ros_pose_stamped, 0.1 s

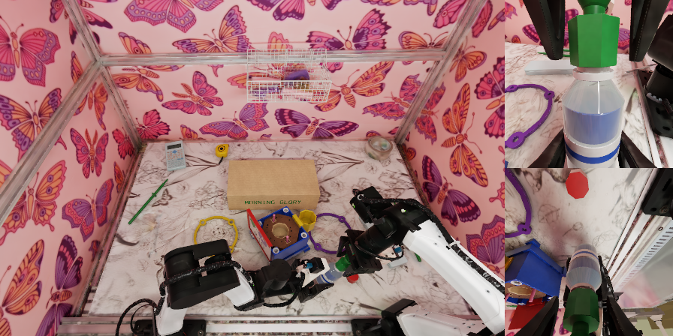R 137 -171 155, -9 37 -93, -99 -10 6, 49. L 130 -137 79, 20 -95 -22, -98 -21 1, 47. Camera -128 62 880, 64 1 -77, 0 -100 -1
right_pose: {position: {x: 0.1373, y: -0.1706, z: 0.1551}, orientation: {x: -0.724, y: 0.662, z: 0.161, w: 0.107}}
right_gripper: {position: 0.0491}
left_pose: {position: {x: 0.1296, y: -0.1370, z: 0.0793}, orientation: {x: 0.612, y: -0.488, z: 0.482, w: 0.395}}
left_gripper: {position: 0.0466}

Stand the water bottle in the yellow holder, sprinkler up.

right_pose: {position: {x: 0.1385, y: -0.1707, z: 0.1561}, orientation: {x: -0.725, y: 0.661, z: 0.160, w: 0.110}}
right_gripper: {position: 0.0496}
left_pose: {position: {x: 0.1295, y: -0.1368, z: 0.0786}, orientation: {x: 0.613, y: -0.488, z: 0.481, w: 0.394}}
left_gripper: {position: 0.0005}
